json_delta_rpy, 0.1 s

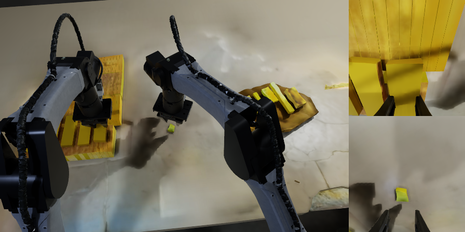R 418 -20 51, 3 2 -100, -44 -90 -3, 36. L 425 200 62, 1 0 -100, -3 -100 0, 29. Camera 23 22 707, 53 -6 -84, -12 -99 0

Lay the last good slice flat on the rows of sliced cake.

{"right": {"position": {"x": -0.1, "y": 0.1, "z": 0.3}}, "left": {"position": {"x": -0.1, "y": 0.0, "z": 0.3}, "grip": 0.28}}
